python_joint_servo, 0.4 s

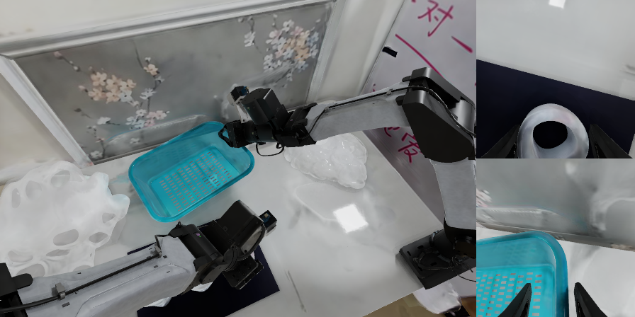R joints 40 127 85 5 5 29, 466 -34 80, 67 44 -59, 28 -89 -35, 46. L joints -67 103 57 -21 3 5, 145 44 32, 11 -38 -92, -96 -29 0, 69. Camera -12 114 655, 54 -20 -82, -35 -94 0
right.servo_j([0.695, 2.211, 1.486, 0.087, 0.091, 0.514])
right.gripper.move(0.046)
left.servo_j([-1.168, 1.795, 1.000, -0.369, 0.049, 0.096])
left.gripper.move(0.069)

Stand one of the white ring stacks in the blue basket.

right.servo_j([0.692, 2.225, 1.466, 0.085, 0.080, 0.526])
right.gripper.move(0.048)
left.servo_j([-1.166, 1.805, 0.986, -0.355, 0.046, 0.099])
left.gripper.move(0.054)
